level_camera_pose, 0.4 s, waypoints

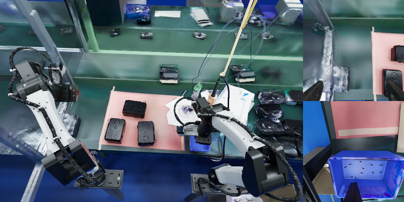R 227 820 330, -3 100 -3, 12 3 99, 0. L -351 624 459, 4 80 60, 100 -1 -5, 94. Camera 891, 1 83 56, 100 -1 0
R557705333497600497512503599000 L412656365504580560600499495094

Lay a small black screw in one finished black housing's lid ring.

R559705331501600499510501599000
